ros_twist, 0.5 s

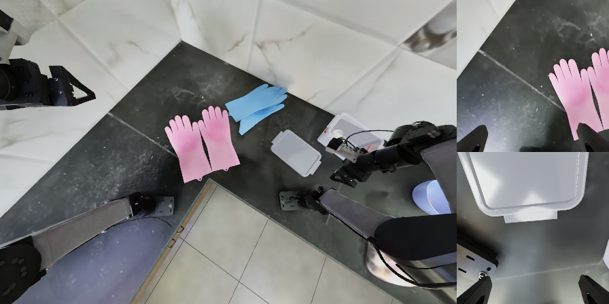R 110 -432 88, -6 2 -100, 63 -78 -5, 91. L 272 357 318, 47 0 -88, 3 -100 2, 92. Camera 55 5 566, 28 -3 -96, -4 -100 2

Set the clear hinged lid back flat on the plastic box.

right_twist: {linear: {x: 0.007, y: 0.023, z: -0.048}, angular: {x: 0.01, y: 0.01, z: 0.06}}
right_gripper: {position: 0.092}
left_twist: {linear: {x: 0.000, y: 0.000, z: 0.000}, angular: {x: 0.00, y: 0.00, z: 0.00}}
left_gripper: {position: 0.092}
